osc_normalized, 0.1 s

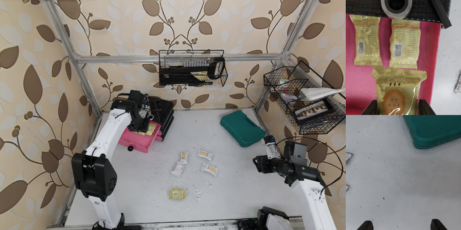R 235 -339 180, 64 5 -76, 8 -100 0, 55. L 402 208 231, 36 -10 -93, -31 -95 -1, 38. Camera -127 76 870, 69 -2 -72, -4 -100 0

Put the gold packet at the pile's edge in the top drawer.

[0.000, 0.000, 0.000, 0.000, 0.000, 0.000, -0.23, -0.020, 0.006, -0.085, 0.004, 0.018, -0.002, 0.24]
